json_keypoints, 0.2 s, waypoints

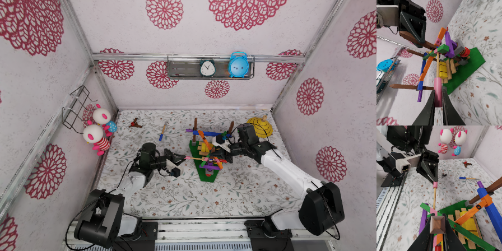R 288 -48 211, 12 86 -50, 99 -12 1, 14. L 289 88 164, 32 -91 -27, -50 8 -86, 15. Camera -93 83 909, 62 -3 -79, -2 -100 2
{"right": {"points": [274.2, -151.0, 270.8, 271.0, -45.5, 211.1, 305.0, -49.8, 211.6]}, "left": {"points": [251.0, 197.5, 196.4, 280.2, 89.8, 149.0, 297.5, 86.9, 178.8]}}

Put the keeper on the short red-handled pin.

{"right": {"points": [274.1, -150.9, 270.8, 278.1, -46.4, 211.2, 297.9, -48.9, 211.5]}, "left": {"points": [250.7, 186.3, 197.3, 283.2, 79.2, 151.0, 299.5, 77.0, 178.8]}}
